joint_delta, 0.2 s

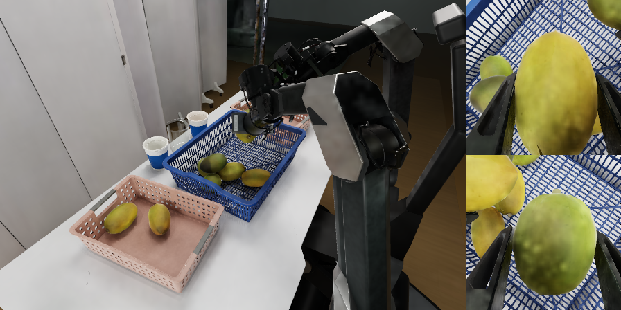R joints 32 111 -81 17 4 4, 384 -77 180, 56 43 -71, 54 -84 -8, 57. L joints -38 117 -89 17 -4 14, 385 14 181, 53 -50 -69, -77 -62 -15, 59. Camera 117 553 561, 39 -68 -62, -87 -50 0

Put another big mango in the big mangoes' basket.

R472488505525522476489 L512484522503513493490
